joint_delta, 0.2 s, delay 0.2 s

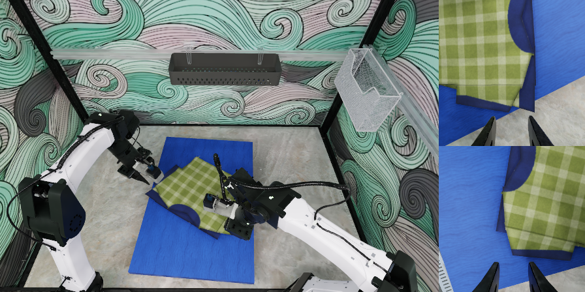R joints 45 72 64 -62 -8 -24, 175 -92 185, 15 35 -92, 94 -33 3, 33. L joints -11 109 103 -86 24 114, 328 166 191, -11 -40 -91, -83 55 -15, 35. Camera -117 -55 885, 64 0 -77, 0 -100 1

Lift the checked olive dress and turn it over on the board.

R487510501498441412501 L493525510494496510499
